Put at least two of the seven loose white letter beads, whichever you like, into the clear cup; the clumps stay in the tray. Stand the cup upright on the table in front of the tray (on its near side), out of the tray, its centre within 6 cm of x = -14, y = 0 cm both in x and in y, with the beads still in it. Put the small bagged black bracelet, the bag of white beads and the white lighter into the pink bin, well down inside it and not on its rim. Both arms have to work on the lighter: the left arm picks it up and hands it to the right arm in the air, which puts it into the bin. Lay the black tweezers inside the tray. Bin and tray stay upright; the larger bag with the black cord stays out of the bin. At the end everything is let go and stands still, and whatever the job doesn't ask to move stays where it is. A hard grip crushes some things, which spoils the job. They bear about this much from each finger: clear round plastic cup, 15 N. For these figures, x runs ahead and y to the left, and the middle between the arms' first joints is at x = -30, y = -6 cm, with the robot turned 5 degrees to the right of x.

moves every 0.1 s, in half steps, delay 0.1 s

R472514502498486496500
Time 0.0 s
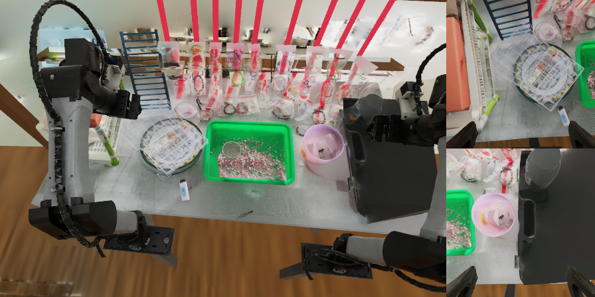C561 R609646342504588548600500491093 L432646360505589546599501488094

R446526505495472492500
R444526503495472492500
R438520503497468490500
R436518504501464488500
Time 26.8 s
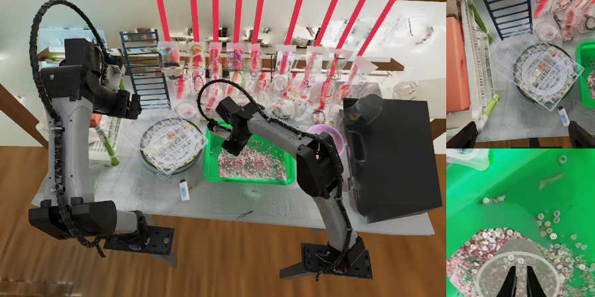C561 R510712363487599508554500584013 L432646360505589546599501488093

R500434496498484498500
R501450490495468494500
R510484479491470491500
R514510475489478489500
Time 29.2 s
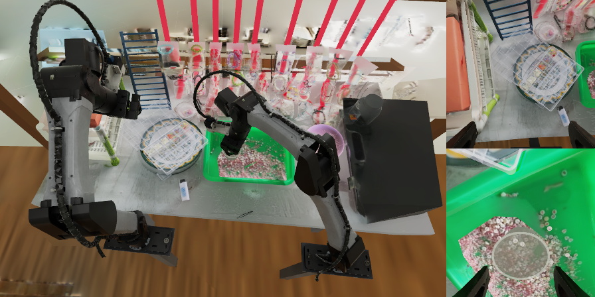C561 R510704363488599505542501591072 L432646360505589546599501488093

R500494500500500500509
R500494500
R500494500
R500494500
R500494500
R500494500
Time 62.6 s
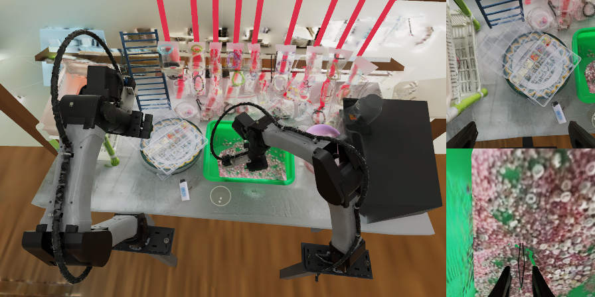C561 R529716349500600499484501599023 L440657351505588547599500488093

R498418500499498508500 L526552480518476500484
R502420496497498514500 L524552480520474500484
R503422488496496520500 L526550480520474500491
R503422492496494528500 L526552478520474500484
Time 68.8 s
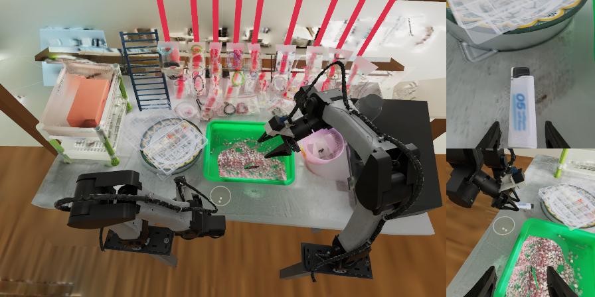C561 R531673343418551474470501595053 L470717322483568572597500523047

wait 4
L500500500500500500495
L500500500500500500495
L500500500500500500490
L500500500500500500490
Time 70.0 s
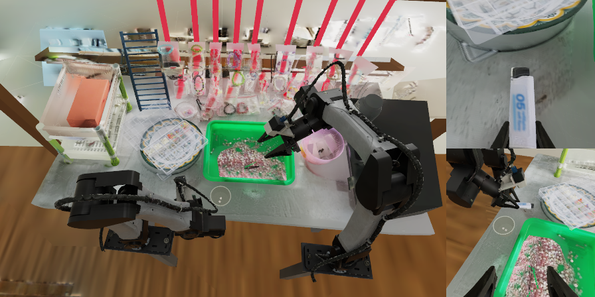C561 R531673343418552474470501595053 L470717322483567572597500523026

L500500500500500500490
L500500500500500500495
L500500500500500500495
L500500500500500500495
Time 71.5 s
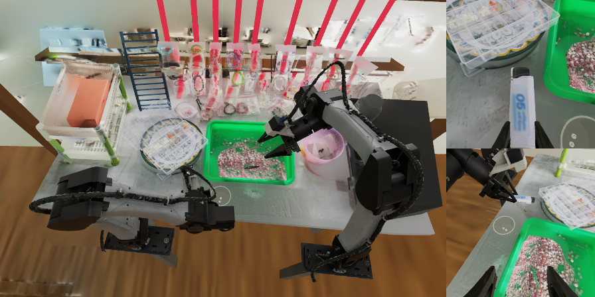C561 R531673343418552474470501595053 L478700323491568572599497516025

L530466523510552501500
L538468525514554499500
L548466526514556497500
L556468523514558495500
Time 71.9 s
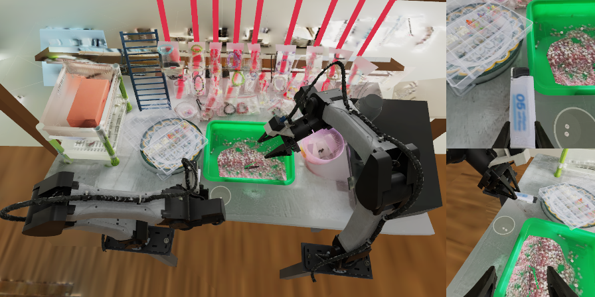C561 R531673343418552474470501595053 L480696325507567574600498492025

L560468523511558493500
L566466518511560491500
L570464518511562491500
L574462516511564487500
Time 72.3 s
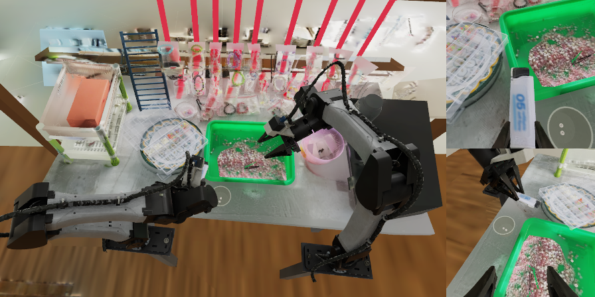C561 R531673343418552474470501595053 L484693328525565572595499468025

L576458516511566485500
L575454512511566483500
L577450511513568483500
L579446509514570481500
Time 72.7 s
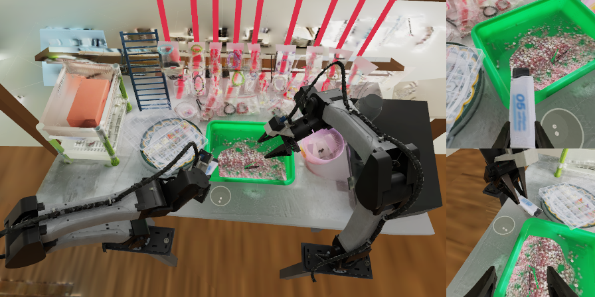C561 R531673343418552474470501595053 L489692331542565563584499445025

L579444507514570479500
L579440507516570477500
L581432507518570474500
L583420511520570472500
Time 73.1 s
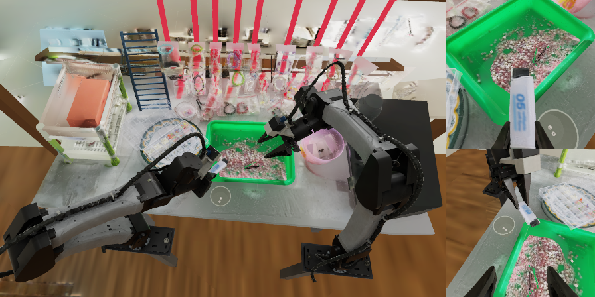C561 R531673343418552474470501595053 L495692333557566548566497425025

L581412513522572470500
L577412511523570468500
L573420510523554470500
L569428506522540472500
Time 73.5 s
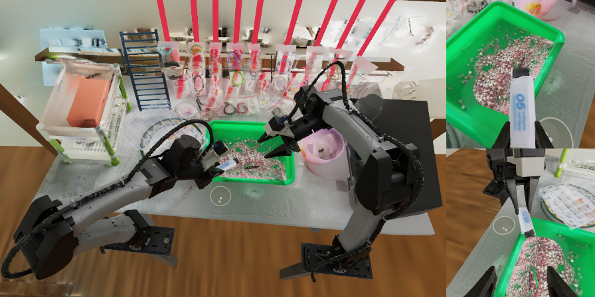C561 R531673343418552474470501595053 L501689335570564530544494410025

L561432509520526476500
L554434515520516476500
L552434518520512476500
L548438518518510478500
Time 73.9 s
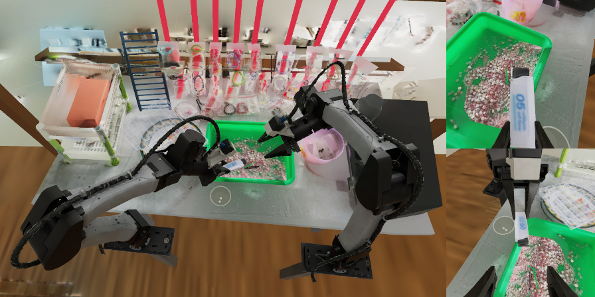C561 R531673343418552474470501595053 L506688335575562524535494407025

L548438520518508478500
L546438520518508478500
L540440521516506479500
L532442521516504479500
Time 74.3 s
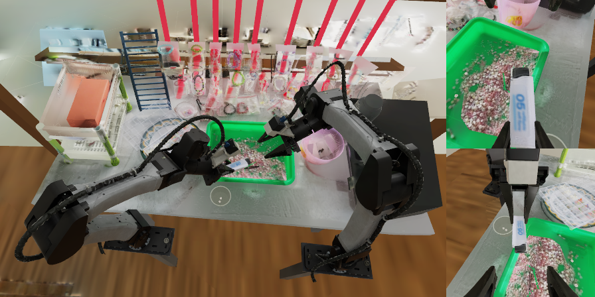C561 R531673343418552474470501595053 L509687335575562522533494406025

L530442520516504479500
L528442518516504479500
L528444518516504481500
L528444518516504481500
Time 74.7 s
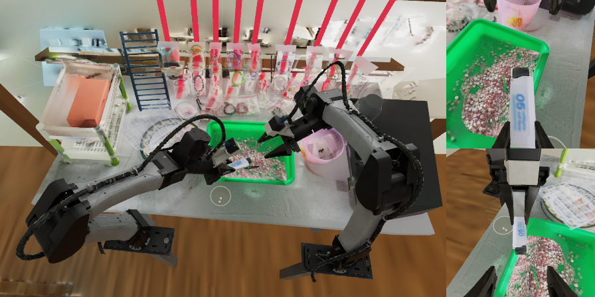C561 R531673343418552474470501595053 L510687336576561523533495406025

L525448516514504481500
L519460510511504485500
L512474505507504489500
L506484503503502494500
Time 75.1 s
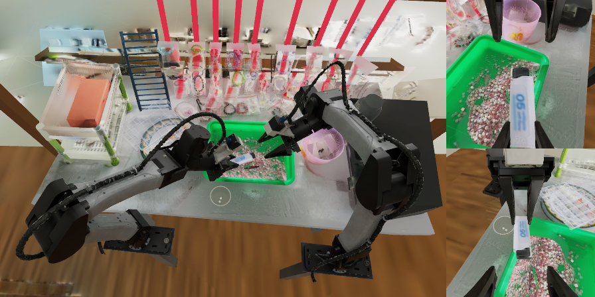C561 R531673343418552474470501595053 L512682337580555525531497405025

L504490502
L502496500
hold
hold
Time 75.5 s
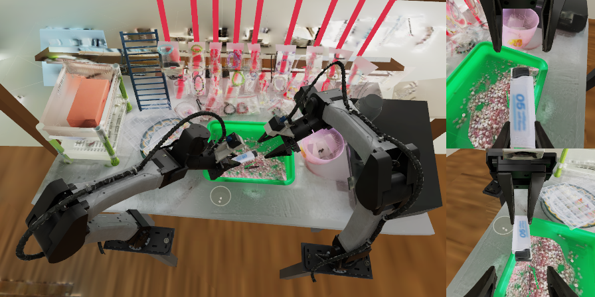C561 R531673343418552474470501595053 L513680338581553525530498405025

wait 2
R484508495
R469514491
R469514493
R465512495
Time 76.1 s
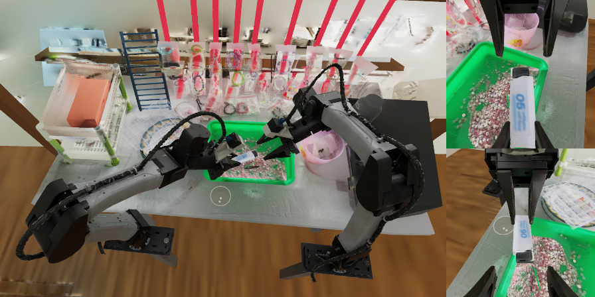C561 R529674342419552473470502595053 L513680338581553525530498405025

R468510501
R472510500
R474508500
R478506502
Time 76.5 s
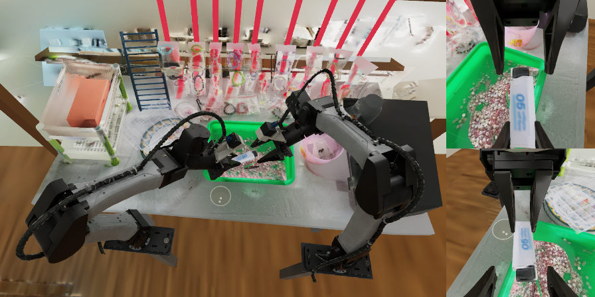C561 R525676341419552473470502595053 L513680338581553525530498405025

R480506502
R480506500
R478508498
R480506500
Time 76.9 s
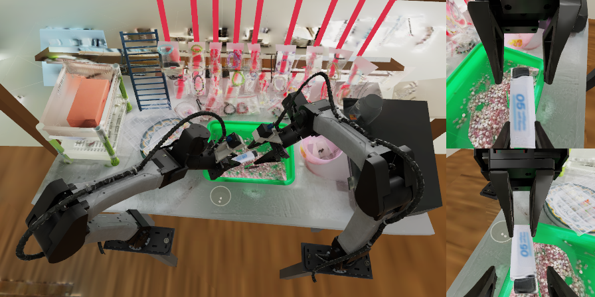C561 R523678340418551473470502595053 L513680338581553525530498405025

R486502501
R490500503
R492500503502500500495
R494500503502500500495
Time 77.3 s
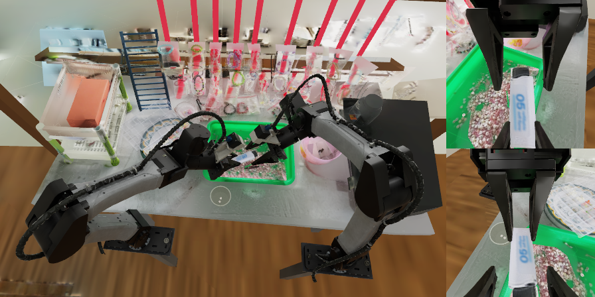C561 R522678340418551474470502596053 L513680338581553525530498405025

R494500501502500500490
R494500501502500500490
R496500500502500500490
R498500500502500500490
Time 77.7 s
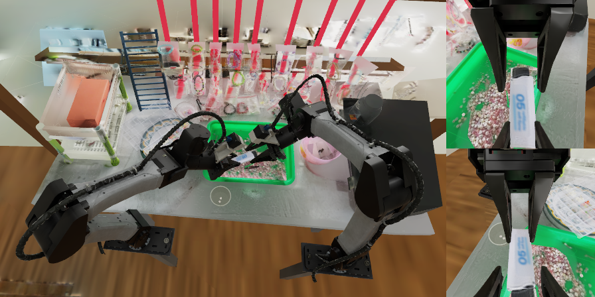C561 R521678340418552474471501596040 L513680338581553525530498405025

R500500500500500500490
R500500500500500500490
R500500500500500500490
R500500500500500500490
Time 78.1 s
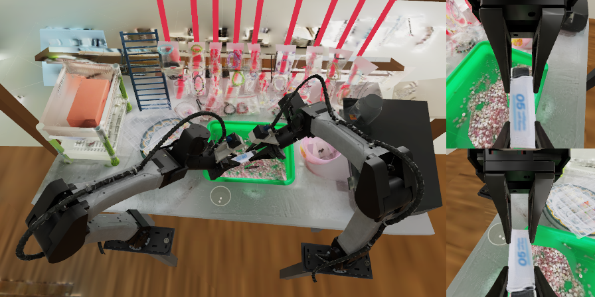C561 R521678340418552474471501596026 L513680338581553525531498405025

R500500500500500500490
R500500500500500500495
R500500500500500500495
R500500500500500500495
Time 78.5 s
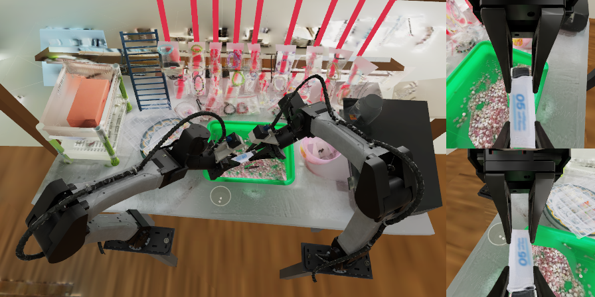C561 R521678340418552474471501596025 L513680338581553525531498405025

R500500500500500500505
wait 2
L500500500500500500527
L500500500500500500527
L500500500500500500516
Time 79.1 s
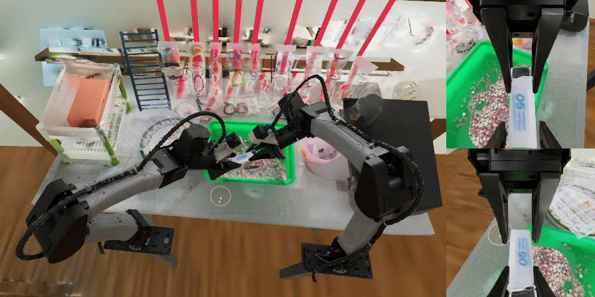C561 R521678340418552474470501596025 L513680338581553525531498405043

hold
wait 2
R523488508 L475484492
R543476514 L450470484
R564474523497512492500 L432456476
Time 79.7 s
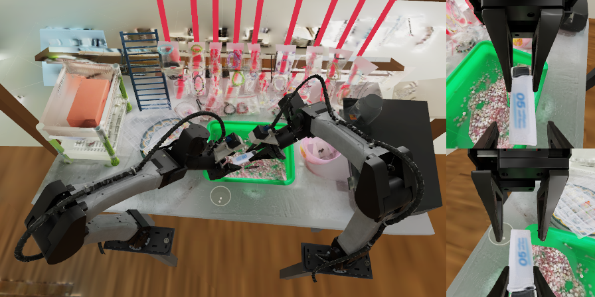C561 R522678340419552474470501595025 L512679337581553525531498405051

R579476531497526486500 L423460472
R587488527492536479500 L425470466495506506500
R588488524492540475500 L427474464493508507500
R563496515490530481500 L451484468493508507500
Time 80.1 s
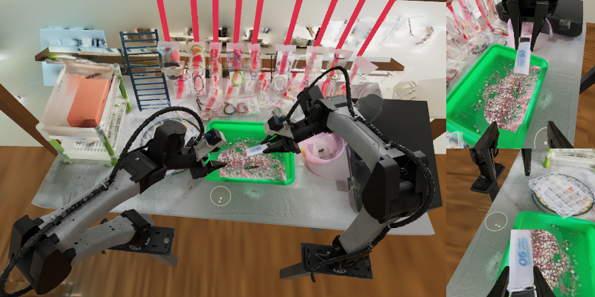C561 R533674346419557486484502599025 L500669335582550529534500406051

R564506517486532479500 L476500474492510505500
R572512520484536477500 L496512480492510505500
R559510513486528481500 L501512488494508505500
R570504518488534479500 L501508492496506504500
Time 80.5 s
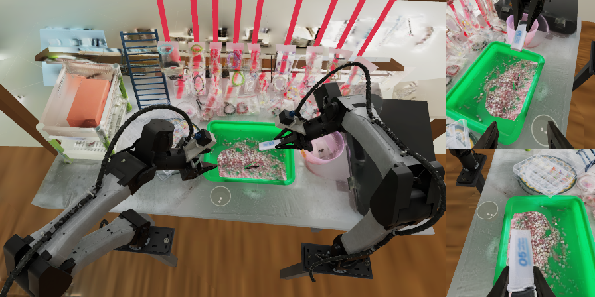C561 R543673349423564497501505600025 L495667333582551527532499405051

R574502520488536477500 L501506494496504502500
R558502515488528481500 L502502496
R568500520490534481500
R574496526492538479500 L502496500
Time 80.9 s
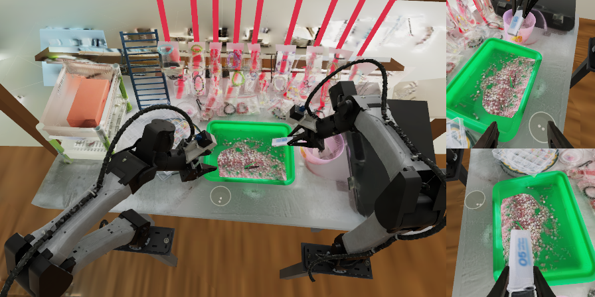C561 R553674352430571506517509598025 L495669332581553525531498405051

R558490521494530482500 L502496502
R569486526496534480500
R575486530494536478500
R560488525496530482500
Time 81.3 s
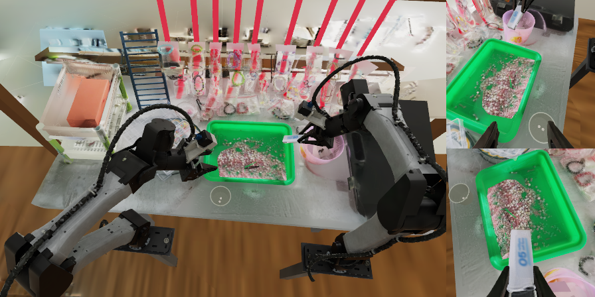C561 R562674355438578514534510594025 L495668332581553525530498405051

R571488528496534480500
R577490528494536476500
R560488525496530482500
R573488530496534480500
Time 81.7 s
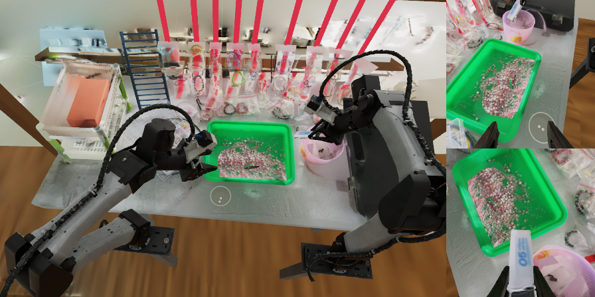C561 R572673358449583521549508587025 L495668332581553524530498405051

R579494529492538477500
R587504533492544475500
R587518535492546473500
R567554526490534481500
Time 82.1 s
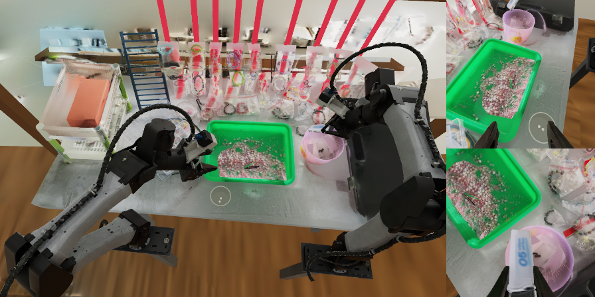C561 R582671361462588528565503576025 L495668332581553524530498405051

R550578526493522487500
R534600521495512492500
R524600520497506494500
R518572525
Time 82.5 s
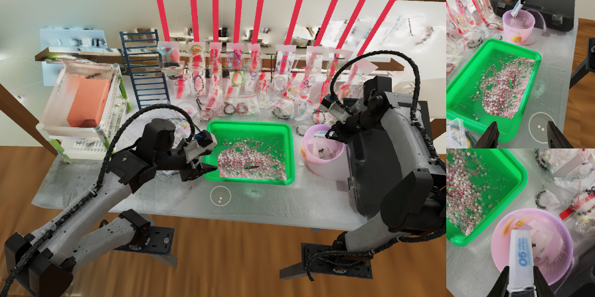C561 R587681361471592527573503569025 L495668332581553524530498405051

R515558529506502497500
R514552527506502497500
R514556521
R514552517
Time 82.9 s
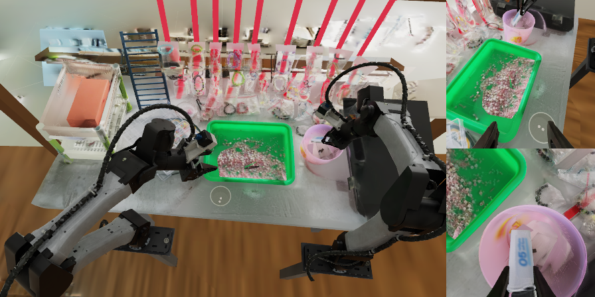C561 R588689362471592528573502568025 L495668332581553524530498405051

R514546519
R512540517
R511538515
R511538513
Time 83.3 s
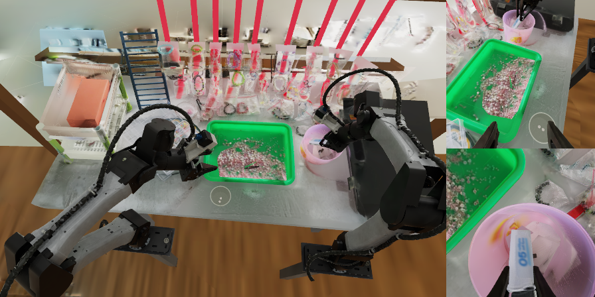C561 R588694363471591529573501568025 L495668332581553525530498405051

R511538511
R511538511
R511532509
R511526509
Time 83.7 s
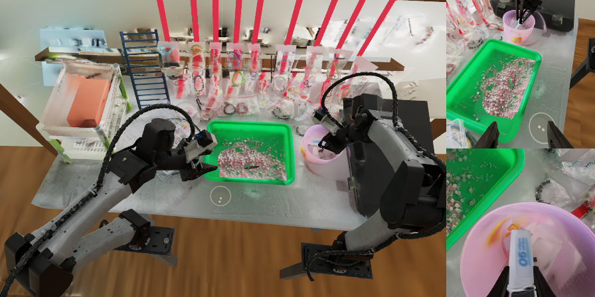C561 R588697363472591529573501568025 L495668332581553525530498405051

R511522509
R511520507
R511522507
R508518503
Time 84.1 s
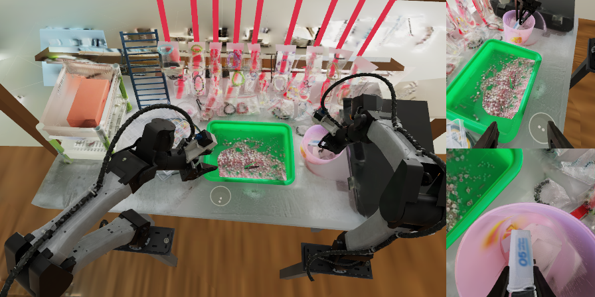C561 R588698364472591529573501568025 L495668332581553525530498405051

R506510501
R502504502
hold
hold
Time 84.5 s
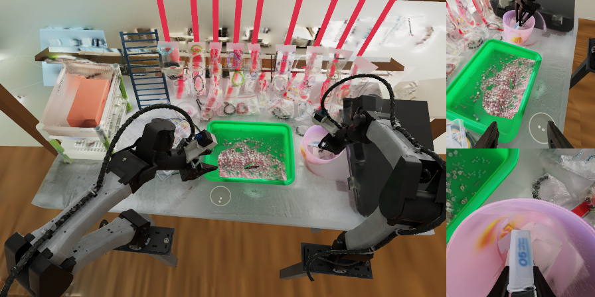C561 R589700364472592529574501568025 L495668332581553525530498405051

hold
hold
R500500500500500500518
R500500500500500500518
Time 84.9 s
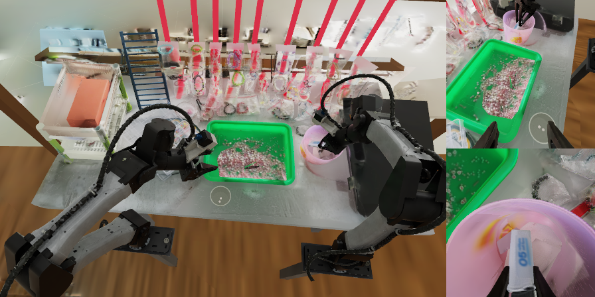C561 R589700364472592529574501567028 L495668332581553525530498405051

R500500500500500500511
hold
hold
hold
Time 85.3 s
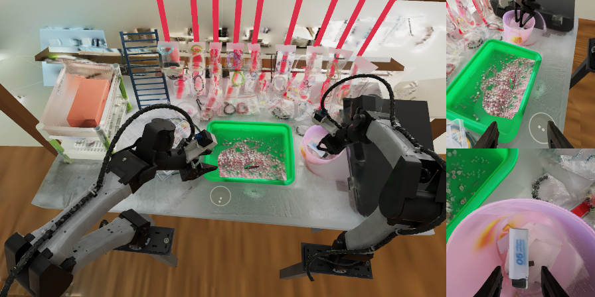C561 R589700364472592529574501567041 L495668332581553525530498405051

R500470500502500496500
R500440500501500494500
R500410502503500490500
R500388504507502487500
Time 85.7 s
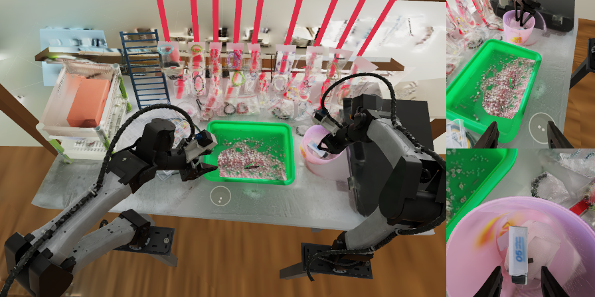C561 R590698364474592528574500567041 L495668332581553525530498405051

R491392515505500486500
R482400522501500486500
R474438542495502486514
R471484557487504489514
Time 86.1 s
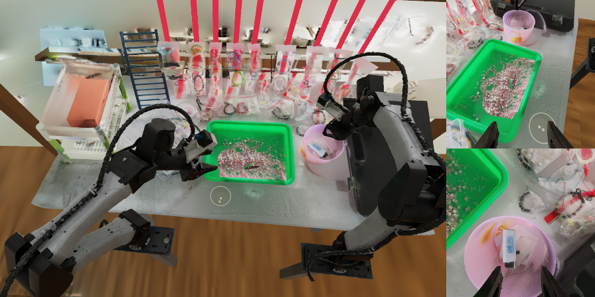C561 R589682370480592533573492568045 L495668332581553525530498405051

R471522561479504490507
R479522538481506492500
R479516540487506491514
R478512544489504491514
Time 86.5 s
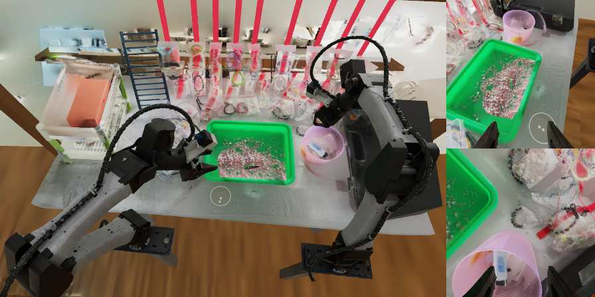C561 R585685381485595526573493568058 L495668332581553525530498405051

R471518565489504489507
R478518546489504491500
R484538521481504490500
R490552505473504486500
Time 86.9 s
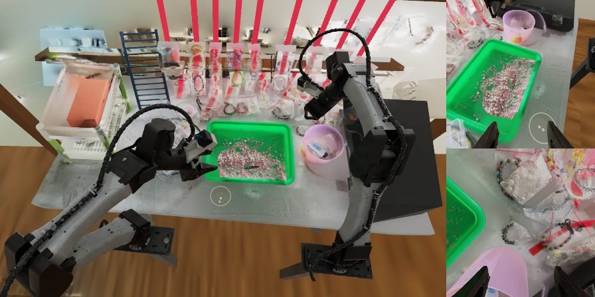C561 R582690391489597522573493568068 L495668332581553525530498405051

R492538505477502488500
R492550495477502488500
R494548480475502488500
R497544484479502488500
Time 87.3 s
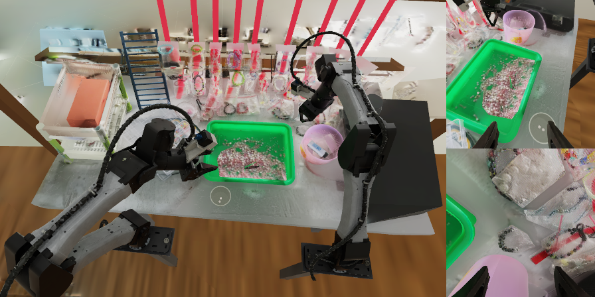C561 R581699393495599511574496567068 L495668332581553525530498405051

R495528490485500491500
R495524488487500493500
R495518488487500493500
R493516493489500493500
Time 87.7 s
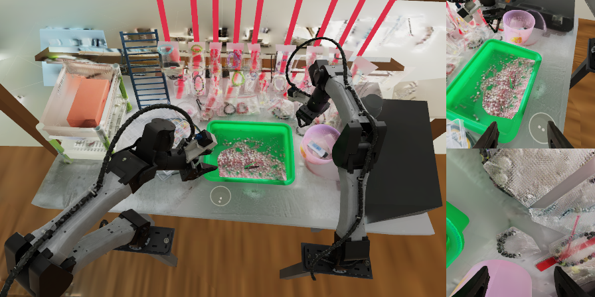C561 R582705393499600503574499567068 L495668332581553525530498405051

R493518491489500493500
R493518487490500495500
R493514487490500495500
R493512491492500495500
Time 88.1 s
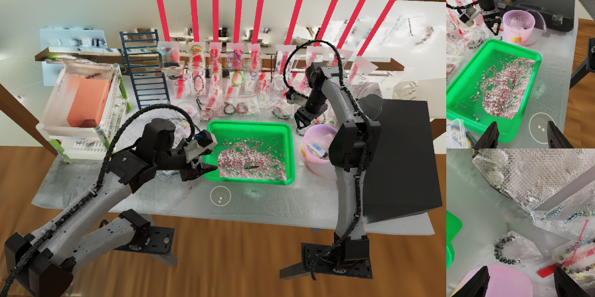C561 R582709393501600500574499567068 L495668332581553525530498405051

R493512491492500495500
R493508489492500495500
R493502489492500497500
R493498491494500499500
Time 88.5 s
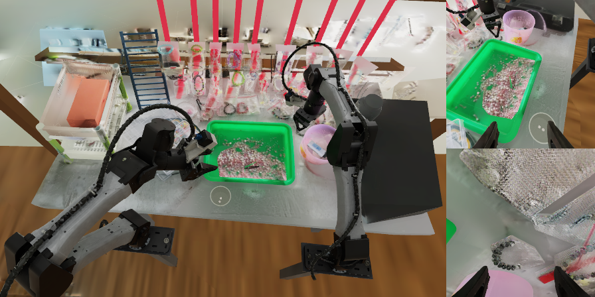C561 R582712393502600497574500567068 L495668332581553525530498405051

R493496491
R493496489
R493496489
R493496491
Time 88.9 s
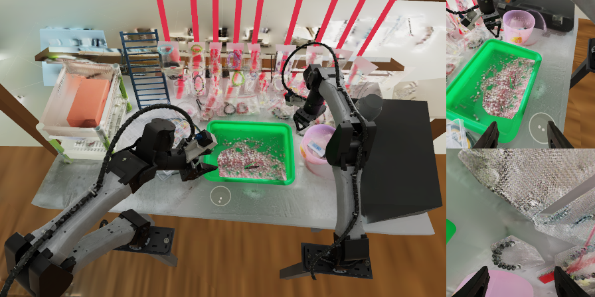C561 R582711392503600497574500567068 L495668332581553525530498405051

R494498495
R496500496
R500500500
hold
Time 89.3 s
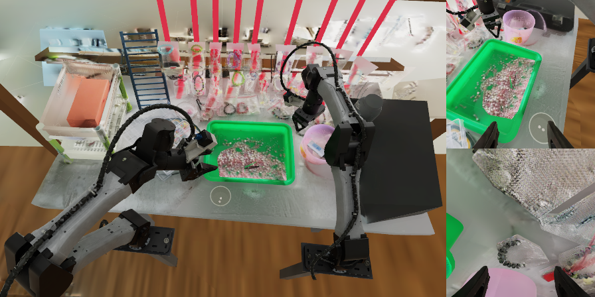C561 R581711392503600495574501567068 L495668332581553525530498405051

hold
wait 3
R500506500502494500500
R500512500502488500500
R498514500502488500500
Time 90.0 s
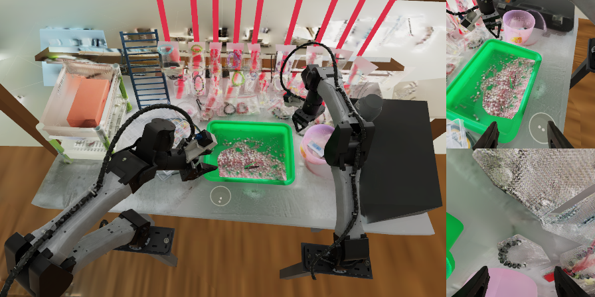C561 R581712391503600494574502567068 L495668332581553525530498405051

R496506504504482500500
R495500508508480501500
R494500505506480501500
R494500505506482501500
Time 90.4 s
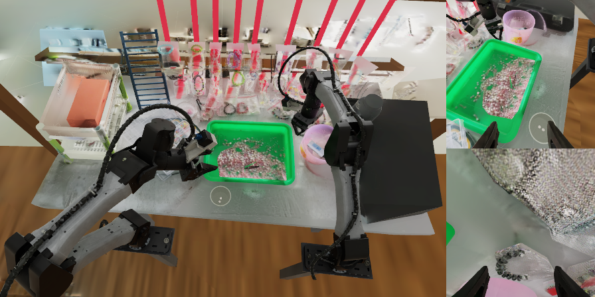C561 R581717390504600492570504571068 L495668332581553525530498405051

R495490510510484501500
R495490508510486501500
R493496509508488501500
R493502509508492501500
